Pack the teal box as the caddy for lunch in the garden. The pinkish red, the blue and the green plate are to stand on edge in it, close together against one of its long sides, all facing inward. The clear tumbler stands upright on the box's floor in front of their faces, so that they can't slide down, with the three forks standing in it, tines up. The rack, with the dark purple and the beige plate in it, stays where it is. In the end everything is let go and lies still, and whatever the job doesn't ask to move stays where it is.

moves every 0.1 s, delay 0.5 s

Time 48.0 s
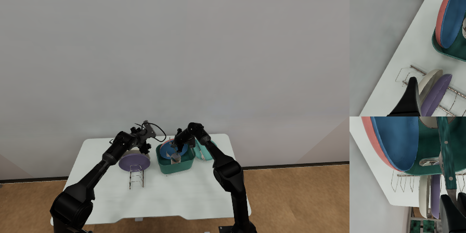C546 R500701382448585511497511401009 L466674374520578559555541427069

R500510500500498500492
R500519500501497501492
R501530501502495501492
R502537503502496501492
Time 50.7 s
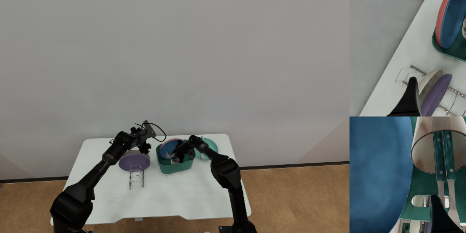C546 R503728381445583510503513401029 L466674374520578559555541427069

R557493500530474466500
R558499505532471464500
R556503509531469464500
R555504511530468464500
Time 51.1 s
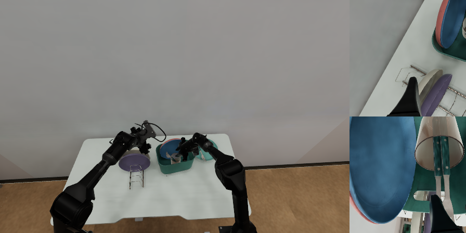C546 R513718380452587515512523403029 L466674374520578559555541427069

R551507513529465464500
R547508514528463464500
R542510515526461465500
R539511515524459466500
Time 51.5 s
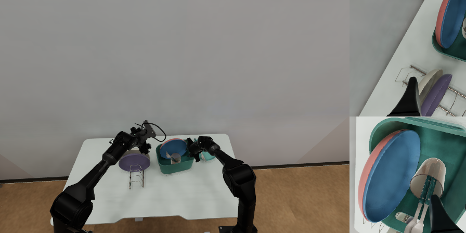C546 R529720381474591531547540421029 L466674374520578559555541427069

R536513514523456469500
R533518512522455471500
R525518508517461478500
R517514505513468484500
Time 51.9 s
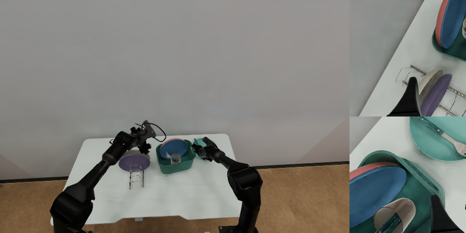C546 R546725384491585551585533460030 L466674374520578559555541427069

R507505503508481491500
R500500502505489496500
R497498502502495498500
R497498501
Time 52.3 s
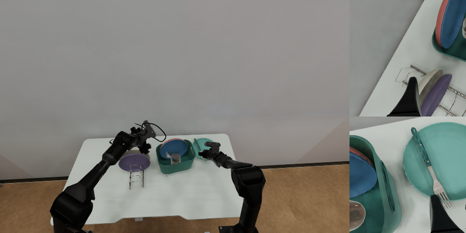C546 R560732388486574566599507513030 L466674374520578559555541427069

R498499501
R498499501
R498499501
R498499501
